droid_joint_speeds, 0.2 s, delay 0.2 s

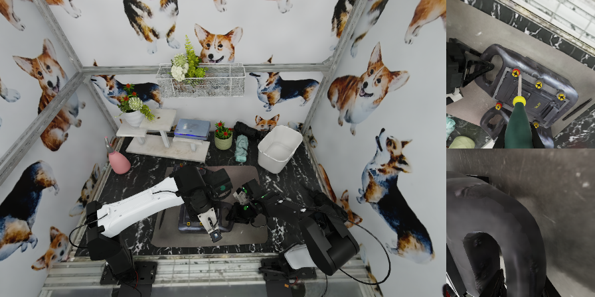R joints 28 80 34 -22 -36 35, 185 -91 39, -3 66 -75, 0 -75 -66, 32. L joints -65 101 106 -88 -1 90, 142 -2 209, 7 -9 -99, -41 90 -11, 19. Camera -127 -58 880, 65 -1 -76, -2 -100 -1

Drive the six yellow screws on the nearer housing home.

[0.00, 0.00, 0.00, 0.00, 0.00, 0.00, 1.00, 0.01, -0.01, -0.01, 0.01, 0.02, -2.00, 1.00]
